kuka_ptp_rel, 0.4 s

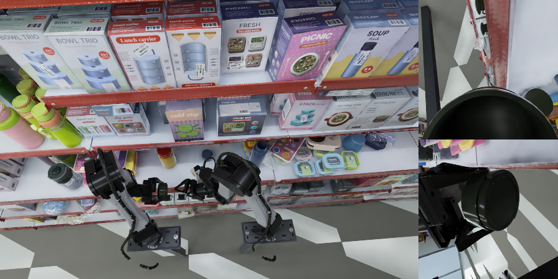R joints 48 124 30 60 -31 70, 197 120 167, 9 87 -48, -4 -47 -88, 92. L joints 28 118 34 -15 37 -51, 223 234 109, 17 -59 -79, 97 -6 26, 80. Camera -119 -1 1181, 50 -1 -87, -5 -100 -2

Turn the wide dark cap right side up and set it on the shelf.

R: PTP_REL {A1 0.11, A2 0.05, A3 0.05, A4 -0.03, A5 0.10, A6 0.07}
R: GRIP(93.2)
L: PTP_REL {A1 7.70, A2 15.03, A3 5.95, A4 -12.33, A5 14.04, A6 -3.73}
L: GRIP(62.1)
